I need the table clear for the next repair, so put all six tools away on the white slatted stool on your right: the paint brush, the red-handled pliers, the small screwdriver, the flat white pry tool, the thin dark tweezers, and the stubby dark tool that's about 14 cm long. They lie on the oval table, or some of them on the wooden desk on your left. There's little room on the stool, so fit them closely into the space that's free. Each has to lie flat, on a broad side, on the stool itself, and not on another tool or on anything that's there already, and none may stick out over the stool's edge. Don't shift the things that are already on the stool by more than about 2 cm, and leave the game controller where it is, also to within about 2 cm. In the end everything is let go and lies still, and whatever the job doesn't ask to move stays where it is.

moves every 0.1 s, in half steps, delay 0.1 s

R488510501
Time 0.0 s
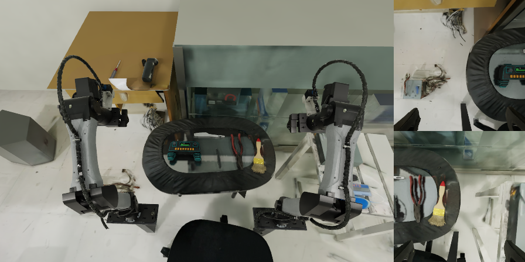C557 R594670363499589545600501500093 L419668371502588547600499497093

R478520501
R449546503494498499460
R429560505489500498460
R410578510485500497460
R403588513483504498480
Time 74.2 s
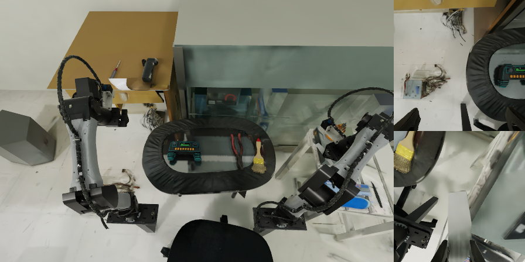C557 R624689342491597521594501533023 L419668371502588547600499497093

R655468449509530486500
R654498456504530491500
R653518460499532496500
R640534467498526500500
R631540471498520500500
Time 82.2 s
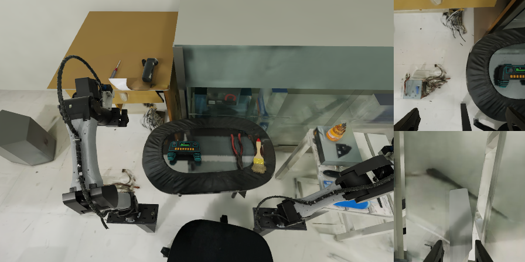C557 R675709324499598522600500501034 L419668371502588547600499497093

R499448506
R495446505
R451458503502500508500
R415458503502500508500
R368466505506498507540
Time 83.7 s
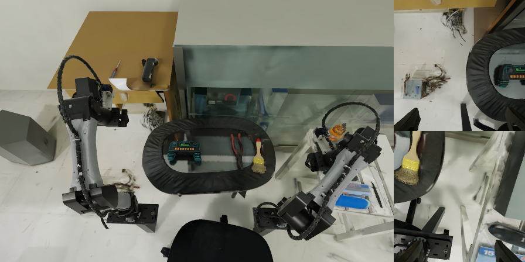C557 R610692335498595531599498513074 L419668371502588547600499497093

R398566596511526504500
R408572604513530501500
R409568616518530500500
R407564627523528501500
R400564631525526501500
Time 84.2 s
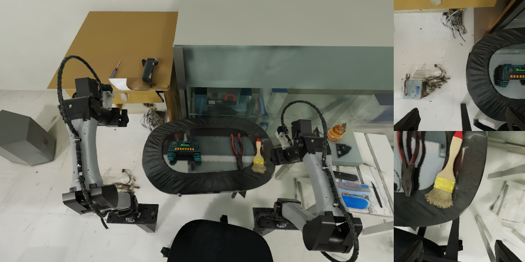C557 R580708349494595529599501516074 L419668371502588547600499497093

R398562631525524503500
R394558630527522502500
R400552621526520505500
R404548611526518505500
R418540600524516505500
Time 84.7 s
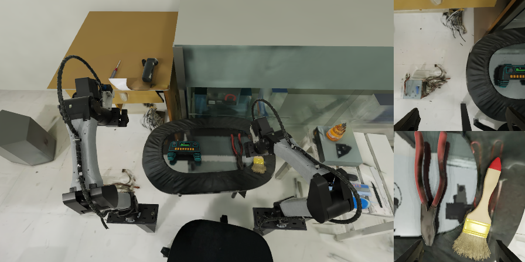C557 R560724365498595532599498512074 L419668371502588547600499497093

R423532595522514507500
R440526583522512507500
R452528568520508506500
R467524552517506504500
R472522541515504505500
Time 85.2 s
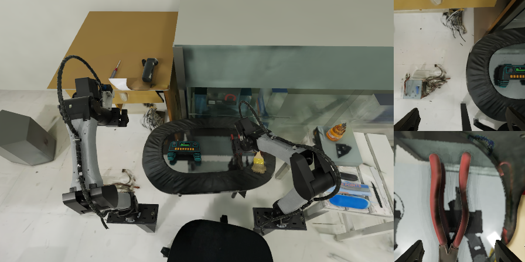C557 R550734375499593536600499508074 L419668371502588547600499497093

R479514533513504503500
R483510524511504502500
R486510520508504500500
R487510515506502501500
R489510515
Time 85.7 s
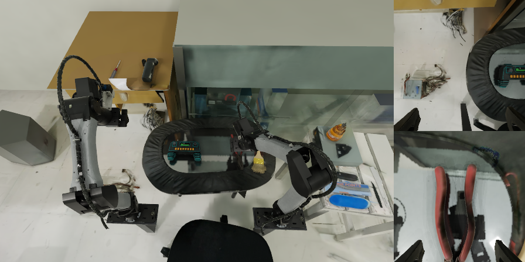C557 R549735378497592540600500507074 L419668371502588547600499497093

R488510513
R490510512
R488510513
R488510513
R490510512
R490510512
R488510513
R490510512
R490510512
R490510512
R488510513
R488510513
R490510510
R492508510
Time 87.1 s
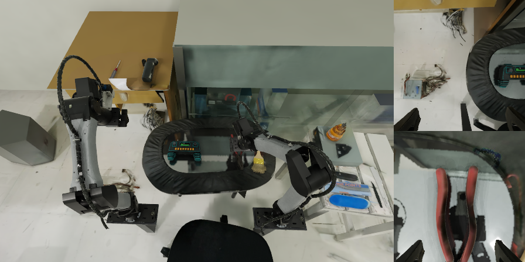C557 R548735378497592540600500507074 L419668371502588547600499497093

R494506510
R493508508
R493508508
R493508508
R493508508
R493508508
R495506507
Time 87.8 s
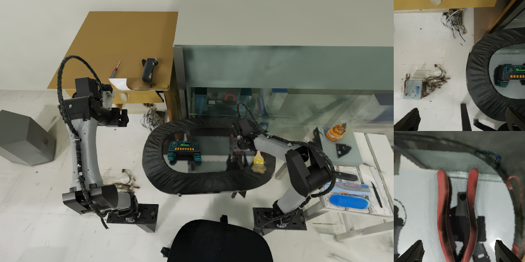C557 R548735379497591541600500507074 L419668371502588547600499497093

R497502505
hold
hold
hold
R500506500
R500510500
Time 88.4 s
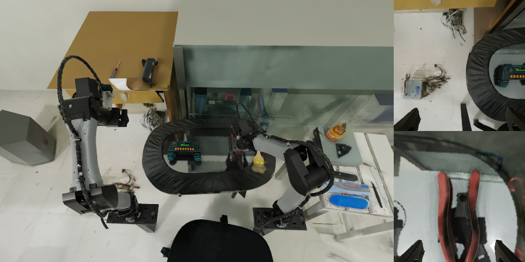C557 R547736380498591542600500506074 L419668371502588547600499497093

R502518500500502500500
R500524502
R500524502
R498522502
R499516504
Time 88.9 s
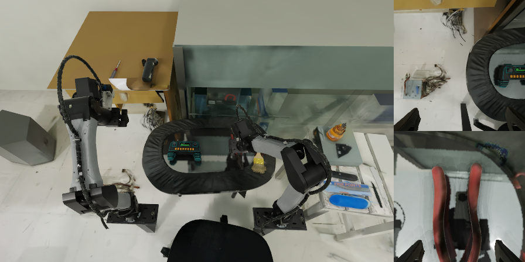C557 R548740379498591541600499505074 L419668371502588547600499497093

R497512505
R497510505
R499510504
R498508502
R500506502
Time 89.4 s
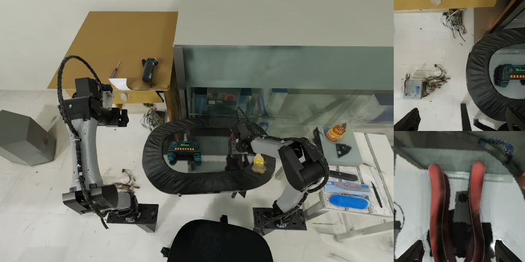C557 R548743379498591541600500505074 L419668371502588547600499497093

hold
hold
hold
hold
R500502500500502500460
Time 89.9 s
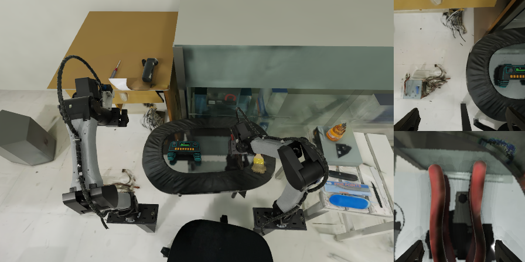C557 R547743380498591542600500505074 L419668371502588547600499497093

R500502500500502500460
R500500500500502500460
R502502500500500498460
R502502500500500498460
R502502500500500498460
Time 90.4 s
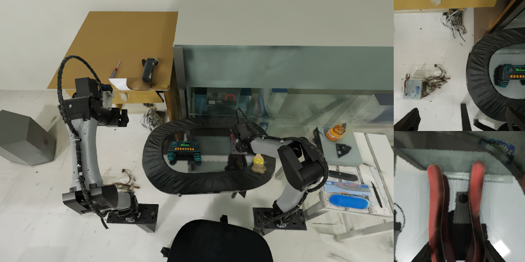C557 R547743380498591542600500505051 L419668371502588547600499497093

R502500500
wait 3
R500482500
R500464500
R502448500
R500432502
R513396501
R522362507507500505490
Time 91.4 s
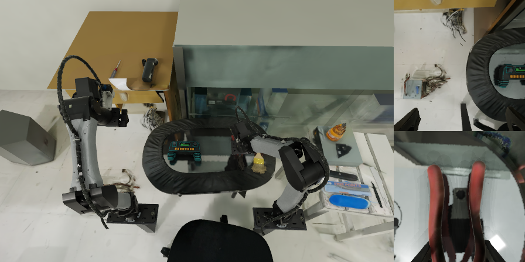C557 R549741377501593537600497505051 L419668371502588547600499497093

R557340506512502508490
R590340499510504508490
R617354482505504505490
R618366470500502502490
R612368467501498504490
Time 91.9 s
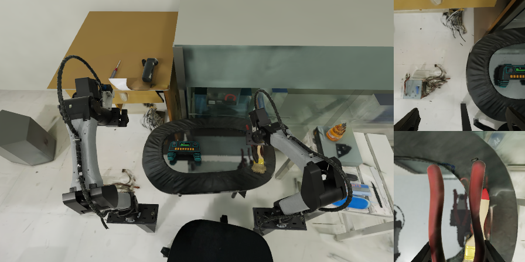C557 R565717377503591541600498497051 L419668371502588547600499497093

R607366466503496503490
R608362468505494505490
R605362466505494505490
R603364465505492505490
R600366461505490505490
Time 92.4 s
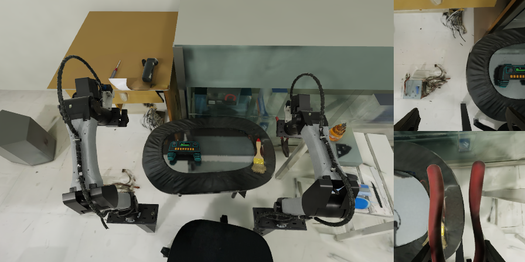C557 R592695373507592539599497488051 L419668371502588547600499497093

R596372462503490505490
R594380463501490506490
R594388463507490505490
R596392462511488502490
R604420459514490499490
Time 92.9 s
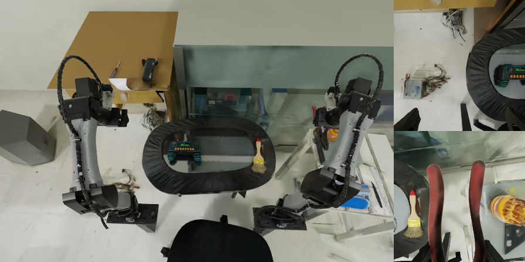C557 R619672368511591539598497481051 L419668371502588547600499497093

R613442463518490496490
R619466463519490494490
R627470472522490489490
R631478479520490487490
R632486485518490488490
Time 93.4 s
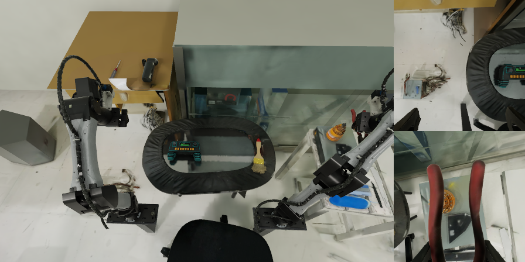C557 R649668358516590541597494475051 L419668371502588547600499497093

R619520490513492495490
R602554490509492502490
R586574491508492508490
R587576495508494508490
R586570499510494506490
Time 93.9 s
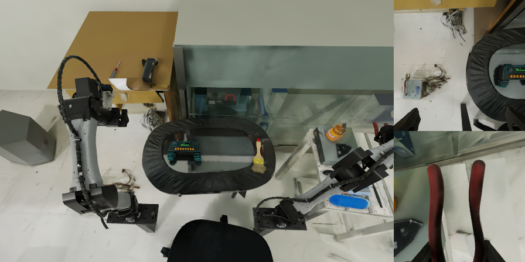C557 R674682352513592536596497473051 L419668371502588547600499497093

R582562500511494504490
R568540503516494497490
R559524505519494492490
R541512509520494489490
R529516512521492491490
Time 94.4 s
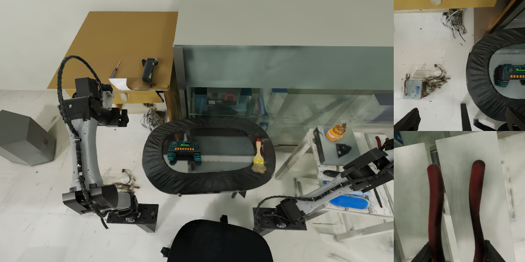C557 R688701349508594533596502472051 L419668371502588547600499497093

R520514514519494494490
R516500515519494494490
R514480515519494492490
R507472513517496494490
R503472512518496496490
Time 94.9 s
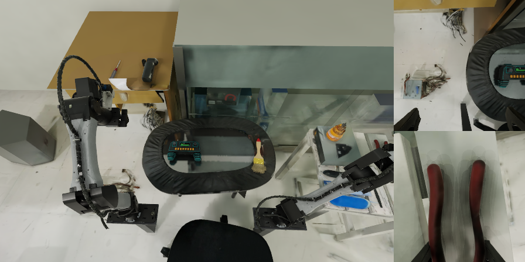C557 R691708349509594534596501473051 L419668371502588547600499497093

R500472510516496497490
R500472510516496497490
R500470510516496497490
R500470510516496497490
R498470511516496497490
R498470511516496497490
R498470511516496497490
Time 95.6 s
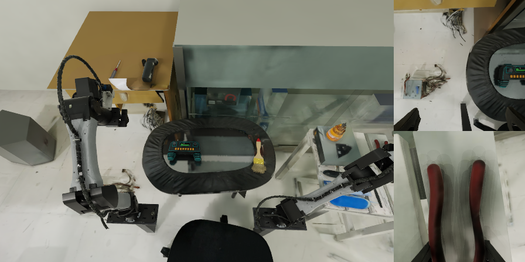C557 R691708349509594534596500473051 L419668371502588547600499497093

R498470509516496498490
R496470509516496498490
R496470509516496498490
R496470509516496498490
R496470509516496498490
R496470509516496498490
R496470509514496499490
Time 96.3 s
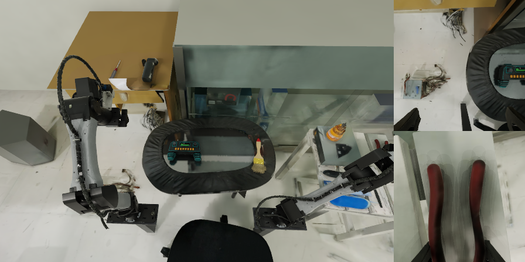C557 R692708349509593535596500473051 L419668371502588547600499497093

R496472509512498497490
R496474509507498496490
R496476509507498496490
R495476507505498497490
R497476507505498497490
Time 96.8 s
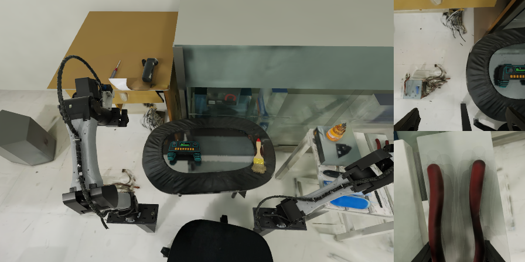C557 R692707349508592538597502474051 L419668371502588547600499497093

R497476507505498497490
R497476507505498497490
R497476507505500497490
R498480509505498497490
R496484509505498497490
R498488511505498497490
R498492511505498497490
R499492513505498495490
R499492513505498495490
R498490509505498495490
R495490505
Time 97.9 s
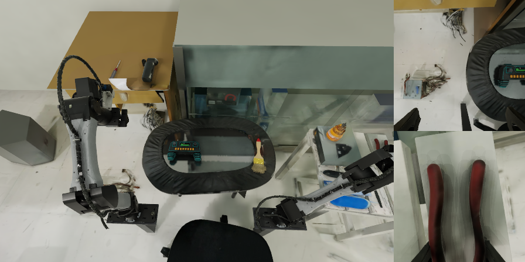C557 R692709350509591540597502475051 L419668371502588547600499497093

R495490503
R493490504
R493490504
R493490504
R493490504
R493490504
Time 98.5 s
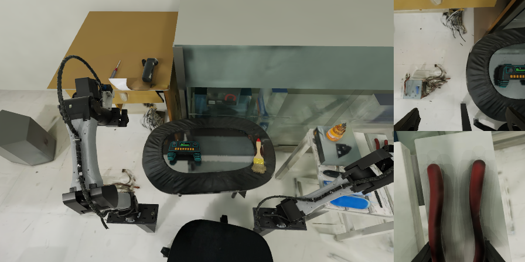C557 R692709350509591541597501475051 L419668371502588547600499497093

R494490501
R496490501
R496490501
R496490501
R496490501
R498490500
R498490500
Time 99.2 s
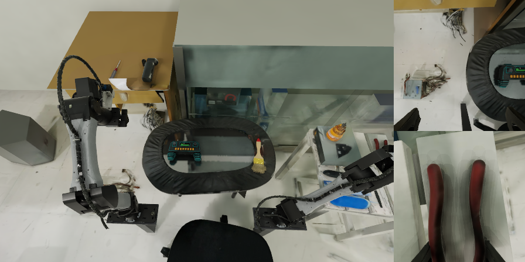C557 R692709350509591541597501475051 L419668371502588547600499497093

R498490500
R498490500
R498490500
R498490500
R498490500
R498490500
R498490500
R498490500
R498492500
R498492500
R498490502
R498492502
R500492502
R500492502
R500492502500500500518
R500490502500500500518
R500490502500500500516
R498494500
hold
